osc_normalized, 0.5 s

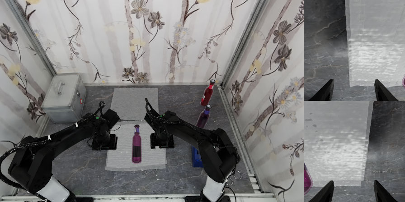R 245 -107 73, -1 1 -100, 3 -100 -1, 63. L 241 162 73, 0 0 -100, 3 -100 0, 65. Camera -120 -48 891, 63 -1 -78, -1 -100 1

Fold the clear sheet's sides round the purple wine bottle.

[-0.003, 0.010, -0.320, 0.006, 0.007, -0.023, -0.32, 0.002, -0.055, -0.327, -0.008, -0.001, 0.011, -0.38]
